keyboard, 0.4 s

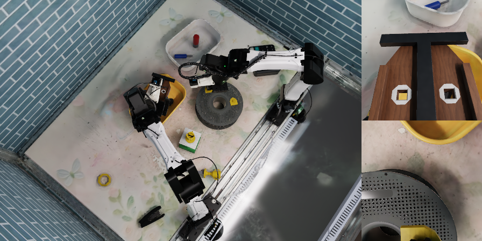R 117 1280 499, -31 95 -4, -17 -2 98, 7. L -94 1254 453, 20 69 69, 95 4 -31, 84. Camera 1417, 0 96 27, 100 0 0

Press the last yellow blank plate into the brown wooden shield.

R> d5 f22 l1 x7 L> x41
